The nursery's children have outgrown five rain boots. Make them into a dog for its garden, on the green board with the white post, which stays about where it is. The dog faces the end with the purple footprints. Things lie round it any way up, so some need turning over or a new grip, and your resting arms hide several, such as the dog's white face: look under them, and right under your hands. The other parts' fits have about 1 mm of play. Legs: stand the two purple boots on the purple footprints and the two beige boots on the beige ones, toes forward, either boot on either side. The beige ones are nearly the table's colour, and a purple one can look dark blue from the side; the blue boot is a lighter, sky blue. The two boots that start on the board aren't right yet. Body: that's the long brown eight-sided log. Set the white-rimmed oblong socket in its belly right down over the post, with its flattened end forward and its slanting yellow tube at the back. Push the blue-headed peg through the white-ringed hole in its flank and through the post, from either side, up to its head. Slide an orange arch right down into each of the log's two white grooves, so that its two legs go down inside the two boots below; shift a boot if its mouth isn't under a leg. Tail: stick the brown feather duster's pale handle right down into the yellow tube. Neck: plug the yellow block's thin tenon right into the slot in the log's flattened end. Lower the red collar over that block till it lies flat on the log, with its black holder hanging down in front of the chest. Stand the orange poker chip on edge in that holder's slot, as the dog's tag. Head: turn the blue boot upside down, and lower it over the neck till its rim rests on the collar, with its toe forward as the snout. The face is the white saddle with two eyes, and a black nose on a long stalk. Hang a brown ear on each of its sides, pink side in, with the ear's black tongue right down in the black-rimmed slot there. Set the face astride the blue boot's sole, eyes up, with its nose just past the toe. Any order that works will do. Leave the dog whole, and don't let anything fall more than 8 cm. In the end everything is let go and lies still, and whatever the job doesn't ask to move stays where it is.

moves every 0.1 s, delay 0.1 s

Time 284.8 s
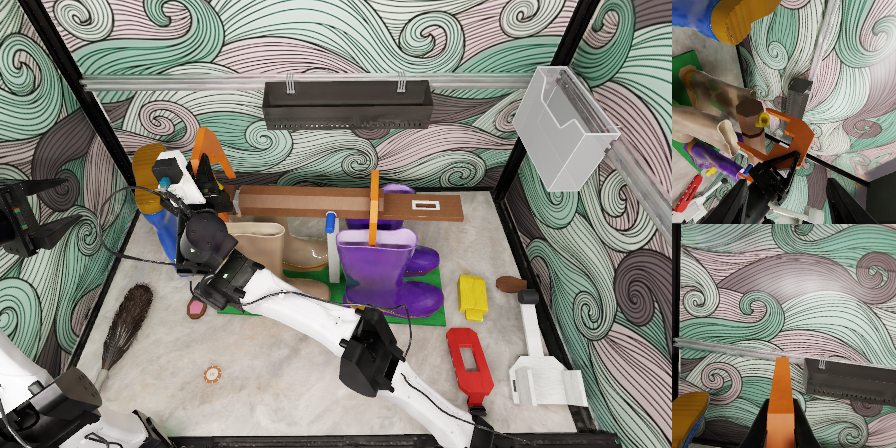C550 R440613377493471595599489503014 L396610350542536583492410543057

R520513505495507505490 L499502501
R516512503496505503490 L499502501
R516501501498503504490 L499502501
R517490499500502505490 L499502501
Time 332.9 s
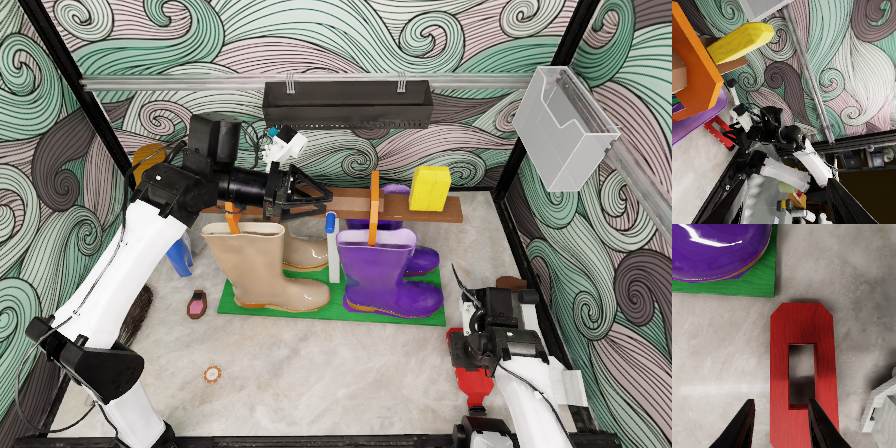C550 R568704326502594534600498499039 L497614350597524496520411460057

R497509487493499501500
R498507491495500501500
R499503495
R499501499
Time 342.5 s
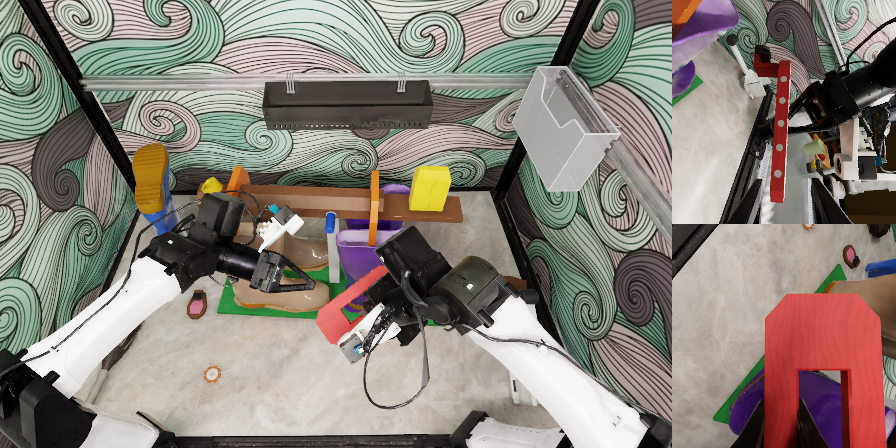C550 R512658323455586525441451564021 L490645331594526480511418443035

R490500496499490500490
R492502495498493501490
R493503495498494501490
R494503495498495501490
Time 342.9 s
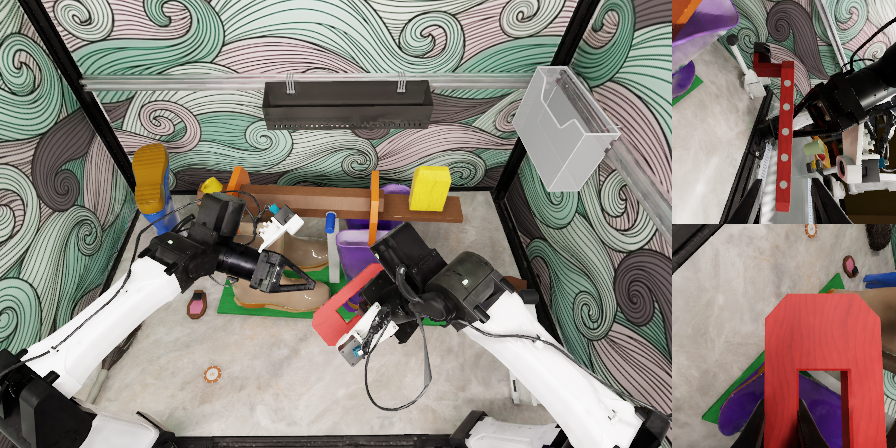C550 R511657323454586524436450559021 L490645331594526480511418443035

R494503495497496501490
R494503495497496501490
R494503496497497501490
R496502497
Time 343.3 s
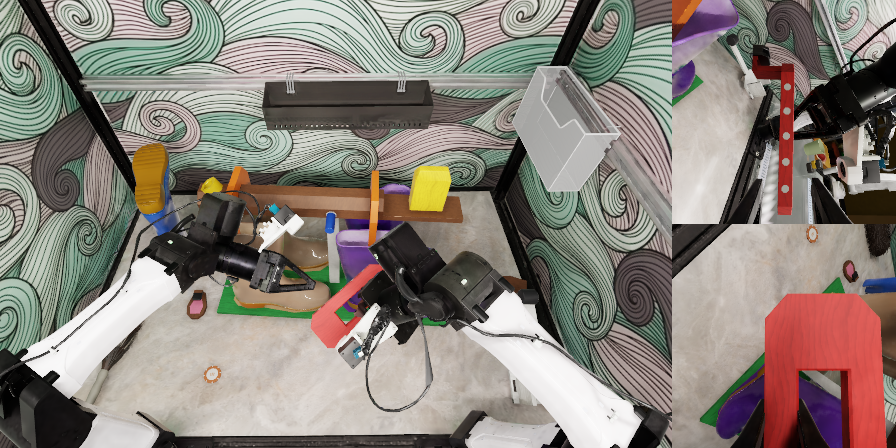C550 R510658322454586522435450558021 L490645331594526480511418443035

R498501498
hold
hold
hold
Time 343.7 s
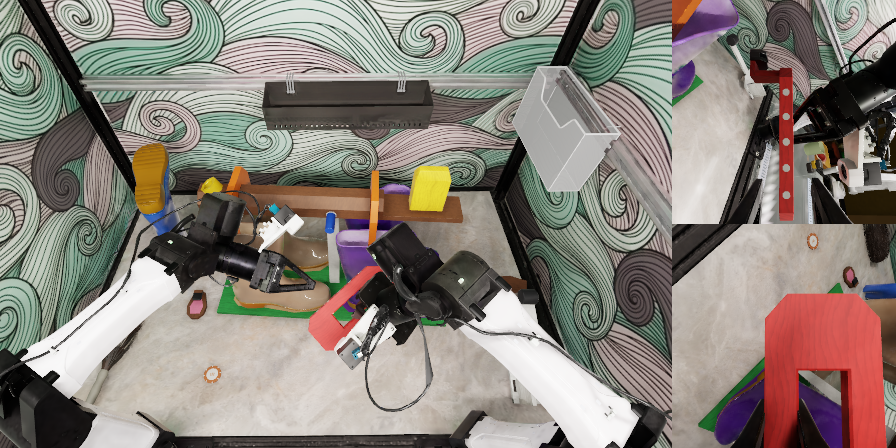C550 R509658322453586520435451558021 L490645331594526480511418443035

hold
L510503497
L519506495
L518506497
L517511500
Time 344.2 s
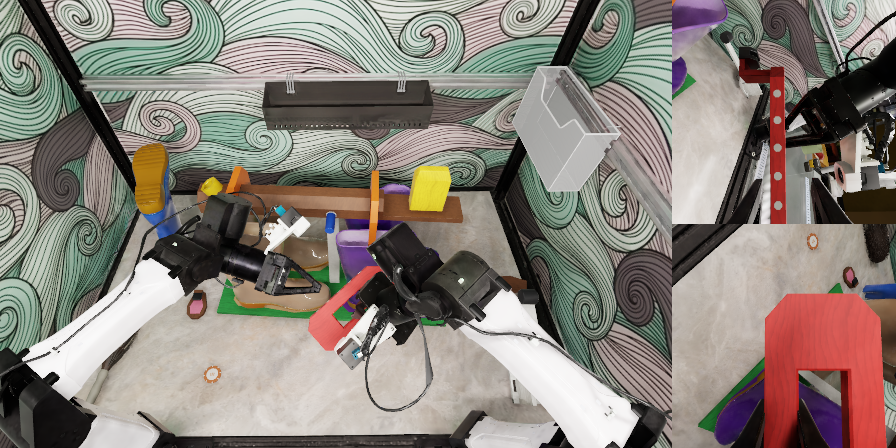C550 R509658321453586519435451558021 L494644328594526477509418444035

L516512504500496501500
L516513504500496501500
L516512503500497501500
L513511504500497500500
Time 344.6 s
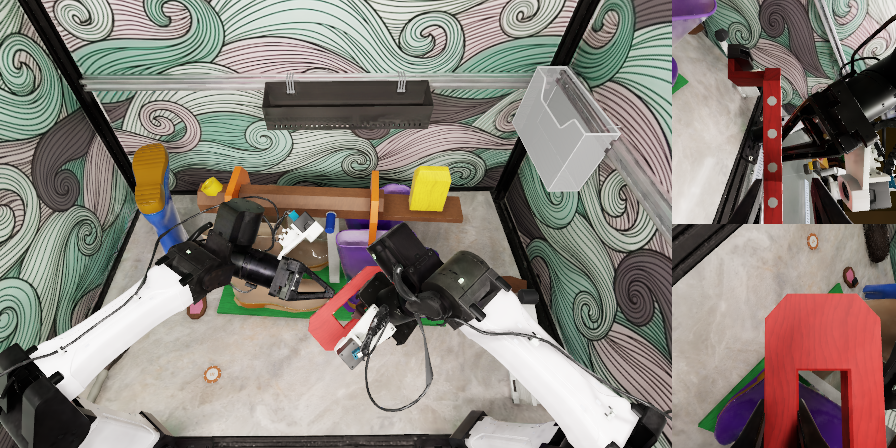C550 R509658321453586519435451558021 L499646327594526477509418444035

L510510504
R498499502 L510511503
R498499502 L510510503
R498499502 L508509503
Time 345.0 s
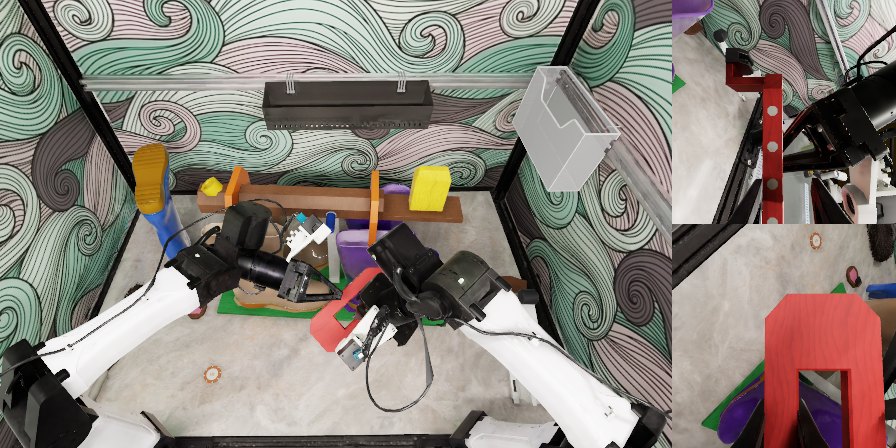C550 R510658321453586519434452558021 L502646327594525477509417445035

R499500502 L506509504
L504509504501497501500
L504509503501497501494
L504510503501498501494
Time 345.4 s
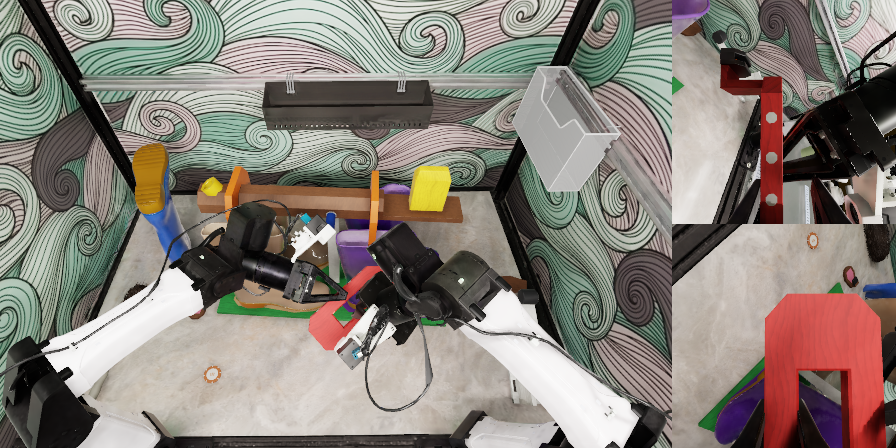C550 R509658322453586520435451558021 L504647327594525478509417444034

L503509502501498501491
L502508502501499500493
L501506501
L501505501
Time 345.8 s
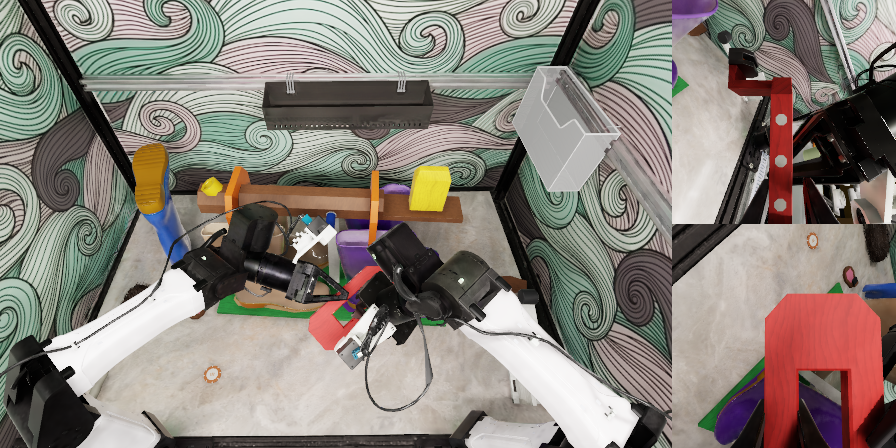C550 R509658322453586520435451557021 L504648328594526479511417445024

L501505500
L501504500
L500503501500499500488
L500501501500499500488
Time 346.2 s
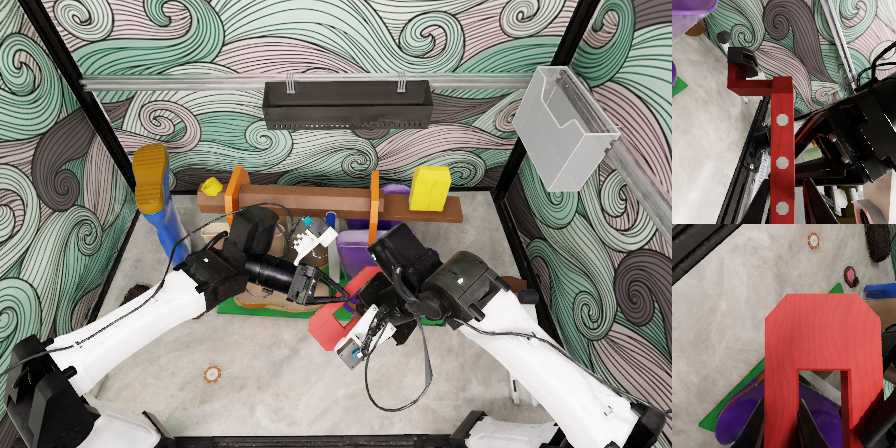C550 R509658322453586519435451558021 L504649327594526479510418444021

L499500501500500500494
L500498500
L500498500
L500498500
L500498500500500500486
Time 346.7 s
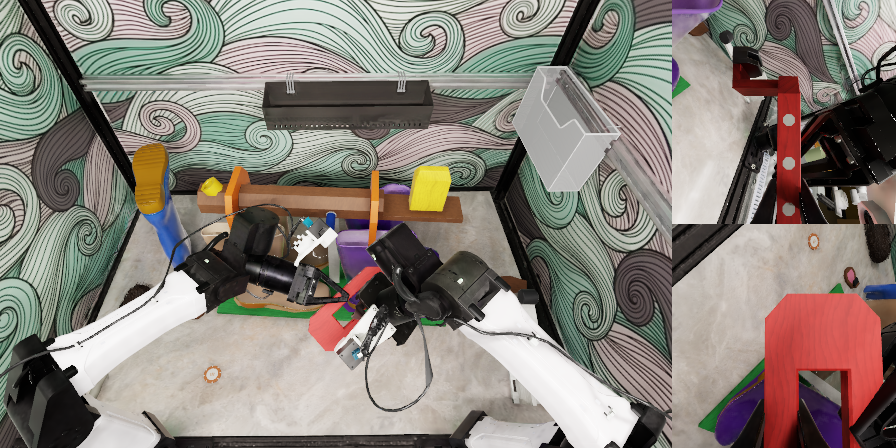C550 R509658321453586519434451557021 L504650328594526480511418444014

L500498500500500500486
L500498499500500500487
L500498500
L500498500
L500498500
L500498500
L500498500
L500498500
L500498500
L500498500
L500498500
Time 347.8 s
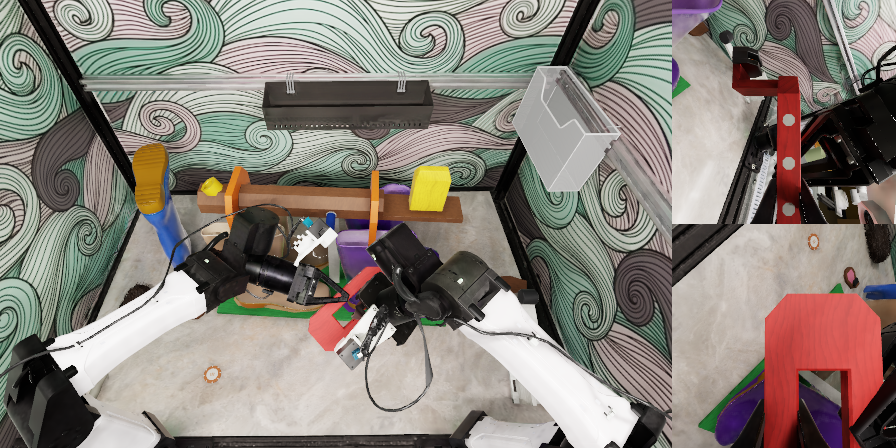C550 R509658321453586519435451558021 L504650328594526480511418444014

hold
hold
hold
hold
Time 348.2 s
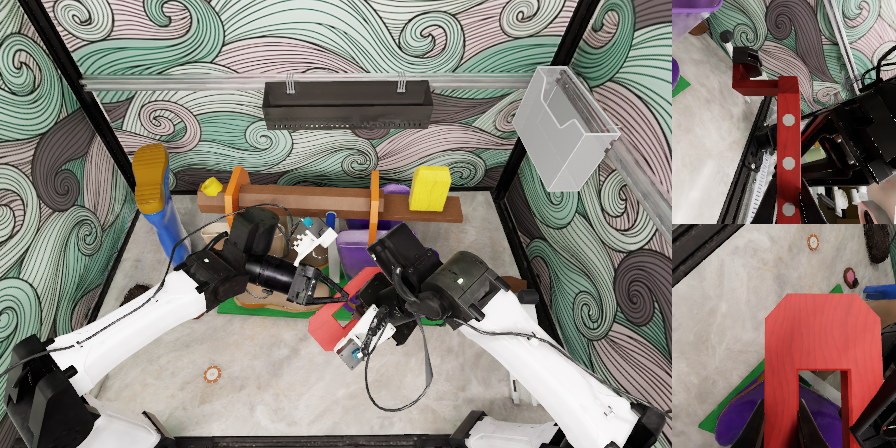C550 R509658321452586519435451558021 L504650328594527480511418444014

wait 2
R500500500501500500516
R500500500501500500516
R501500500501500500514
hold
R502501499 L500503500
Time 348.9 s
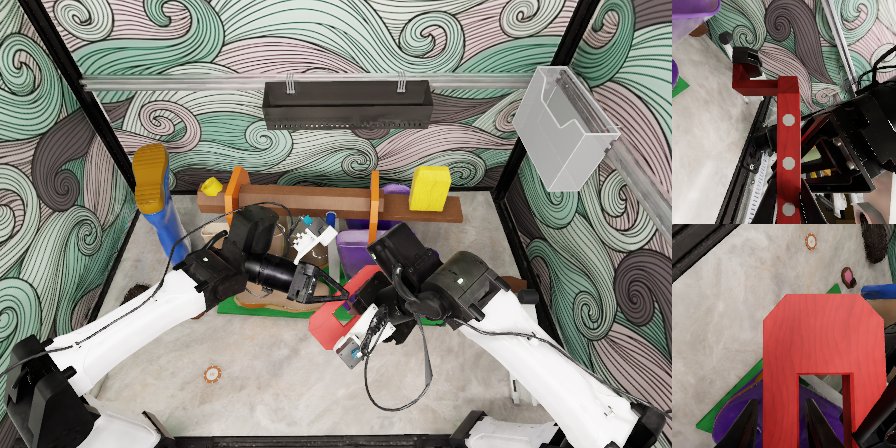C550 R509658322452585520435450557035 L504649328594526480511417445014

R502501498 L499503500
R502501498 L499503500
R502501498 L500503500
L499503500
L499503500
L500503500
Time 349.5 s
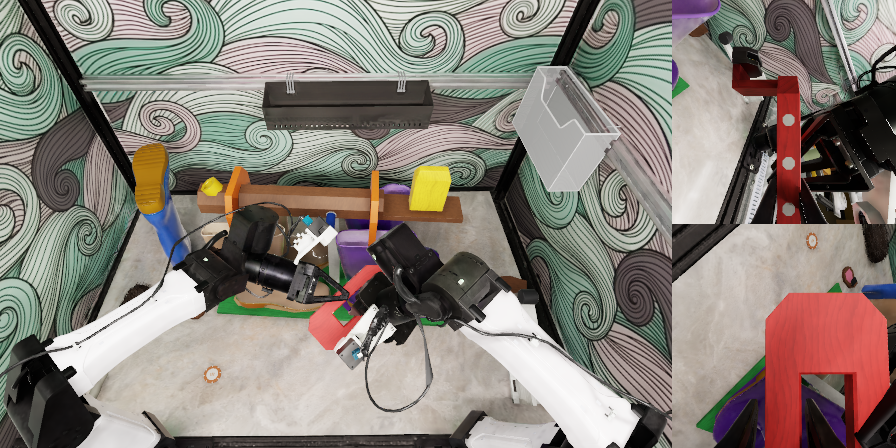C550 R509658322452585520435450557035 L504649328594526480511417445014

L500503499
L500502499
hold
hold
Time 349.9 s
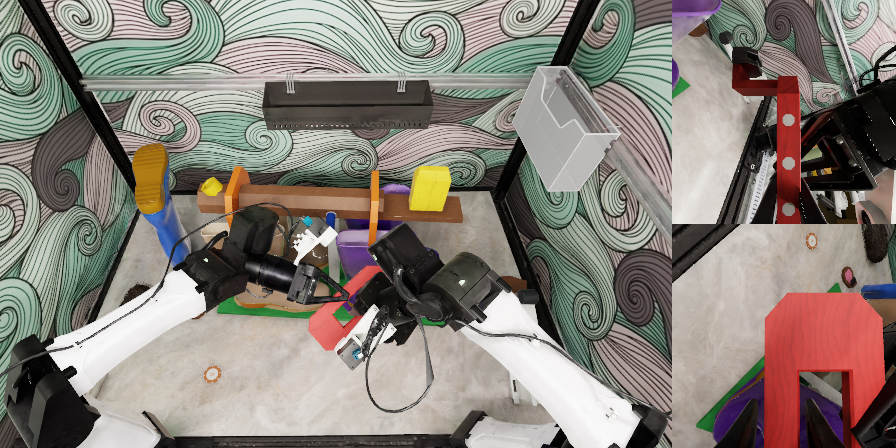C550 R509658322452585520435450557035 L504649328594526480511418444014

hold
R507488497
R515475494
R519462491
R522457490500500500500
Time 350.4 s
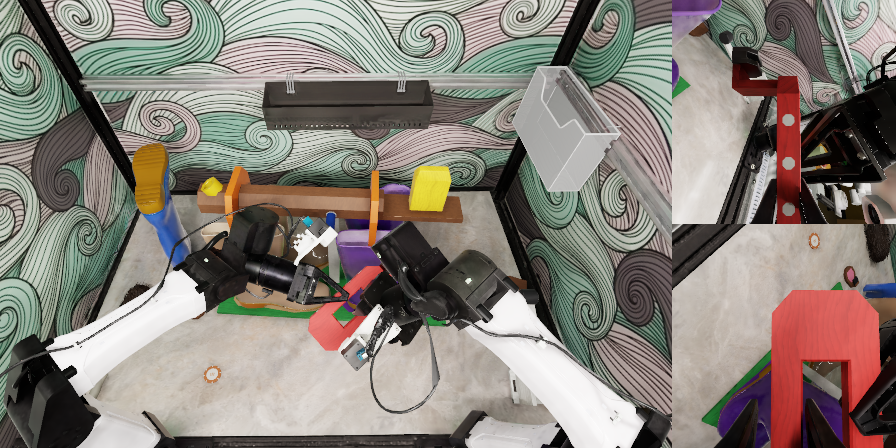C550 R512654321453586521435450557035 L504649328594526480511418444014

R512466484500496501500
R502476479500494502500
R494479475501491505500 L501491499498500502490
R490474472504489508500 L502481498495499505490
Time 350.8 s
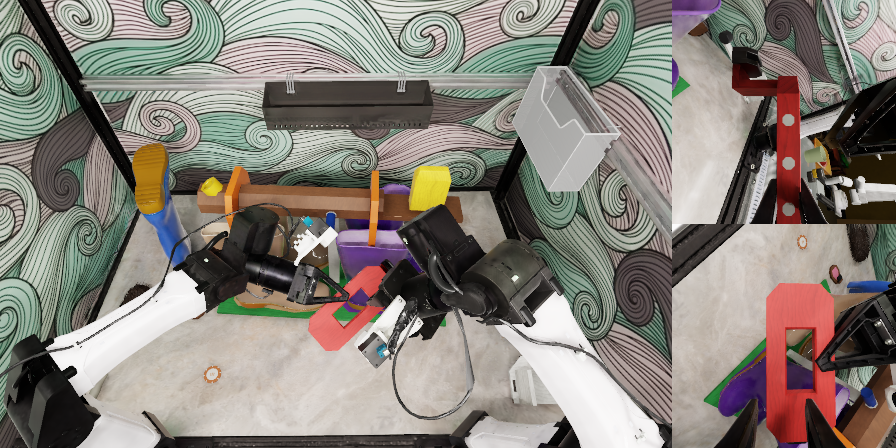C550 R516643318451584524435447554035 L504649328594526480511418444014

R490468474506490511500 L502470497493498508490
R491468475506491511500 L502465496491497510490
R496480482499497512500 L500472495487496512490
R500492487492502513500 L499482493485495514490
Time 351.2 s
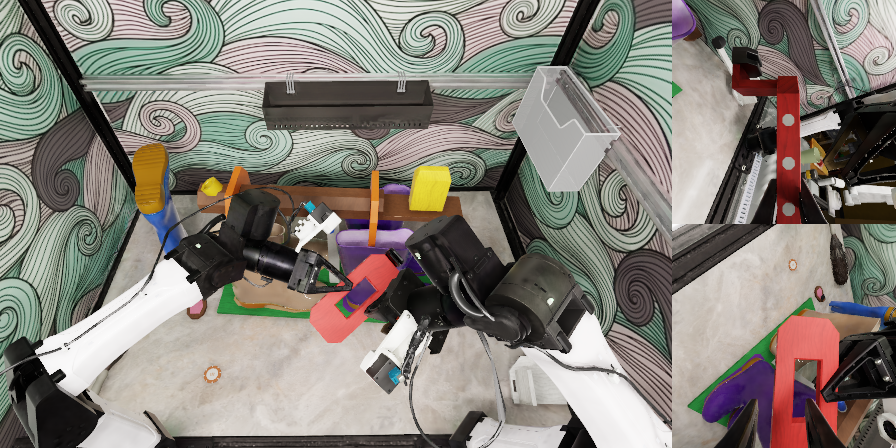C550 R514635310442578523434438543035 L506637326594528480513417445014

R504501489486506515500 L498496495486496513490
R504504489483508517500 L497505498489497510490
R501503488481509520500 L497509500491497508490
R499501487481508522500 L498508501493498506490
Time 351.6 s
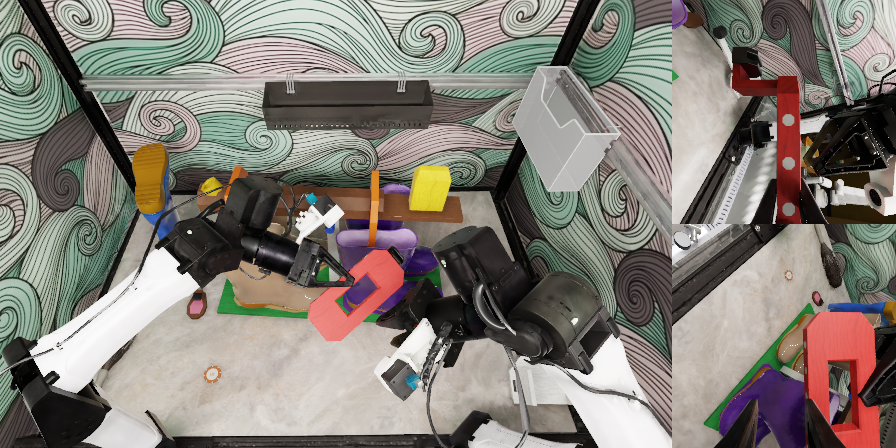C550 R519637306436574520445438556035 L506633325592534479521415452014

R497501488481508522500 L499504502495498504490
R495502489481508522500 L500502502497499503490
R493503491481508523500
R492503493481508523500
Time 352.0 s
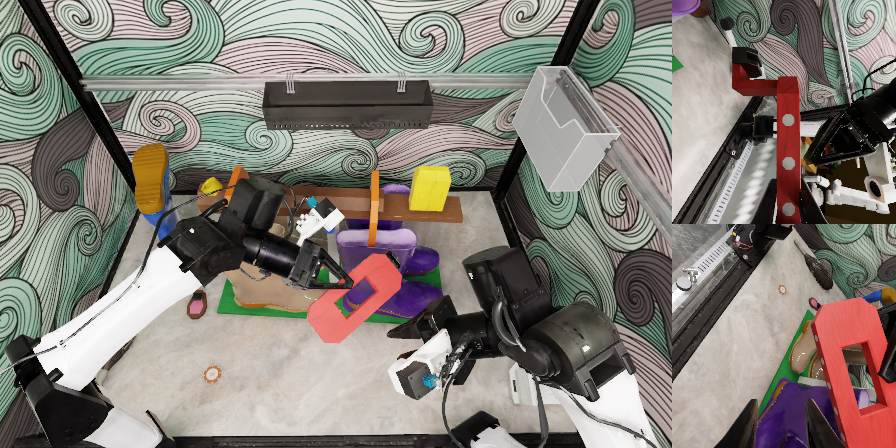C550 R521641302426565516464441572035 L506635325591536479525414456014

R491503498481508523500
R490502500481508523500
R491502503482508523500
R491501505482508523500
